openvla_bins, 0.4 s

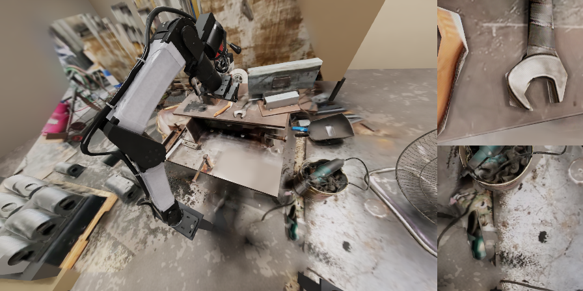R 463 57 153, 38 19 90, 89 20 -42, 92. L 24 -184 472, 45 16 88, 81 34 -48, 90. Camera 549, -21 -60 -77

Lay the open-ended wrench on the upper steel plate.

128 128 128 128 128 128 255 128 128 128 127 128 129 252
